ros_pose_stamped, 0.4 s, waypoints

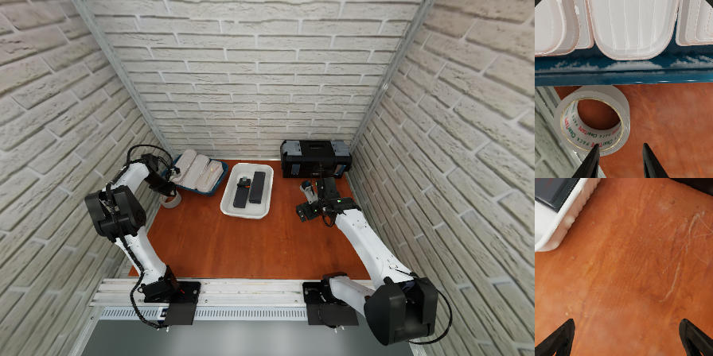R 298 -238 161, 45 20 -87, 42 -91 1, 93. L 415 440 94, 14 -1 -99, -35 -94 -4, 39. Camera -47 -57 800, 63 0 -78, 0 -100 1
right_pose: {position: {x: 0.2979, y: -0.2376, z: 0.1612}, orientation: {x: -0.944, y: -0.207, z: -0.251, w: 0.052}}
right_gripper: {position: 0.0930}
left_pose: {position: {x: 0.4154, y: 0.4397, z: 0.0939}, orientation: {x: -0.982, y: 0.177, z: -0.071, w: 0.007}}
left_gripper: {position: 0.0390}

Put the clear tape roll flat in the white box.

right_pose: {position: {x: 0.2981, y: -0.2374, z: 0.1614}, orientation: {x: -0.944, y: -0.207, z: -0.251, w: 0.052}}
right_gripper: {position: 0.0935}
left_pose: {position: {x: 0.4070, y: 0.4385, z: 0.0275}, orientation: {x: -0.982, y: 0.177, z: -0.067, w: -0.009}}
left_gripper: {position: 0.0385}
